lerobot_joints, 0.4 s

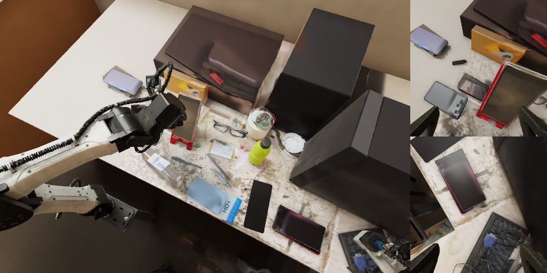R joints -48 77 71 -85 -23 -110, 189 -422 191, 29 26 -92, 86 -49 13, 93. L joints -30 79 67 -46 -39 -46, 338 235 219, 67 33 -66, 46 -89 1, 93. Camera 84 -32 794, 36 17 -92, 42 -91 0
{"right_j1.pos": -48.2, "right_j2.pos": 76.7, "right_j3.pos": 71.4, "right_j4.pos": -84.6, "right_j5.pos": -23.0, "right_j6.pos": -109.9, "right_grip.pos": 99, "left_j1.pos": -29.9, "left_j2.pos": 78.8, "left_j3.pos": 66.9, "left_j4.pos": -46.1, "left_j5.pos": -38.6, "left_j6.pos": -46.2, "left_grip.pos": 99}

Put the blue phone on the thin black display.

{"right_j1.pos": -48.2, "right_j2.pos": 76.7, "right_j3.pos": 71.4, "right_j4.pos": -84.6, "right_j5.pos": -23.0, "right_j6.pos": -109.9, "right_grip.pos": 100, "left_j1.pos": -18.1, "left_j2.pos": 86.3, "left_j3.pos": 67.4, "left_j4.pos": -43.5, "left_j5.pos": -42.8, "left_j6.pos": -51.6, "left_grip.pos": 100}
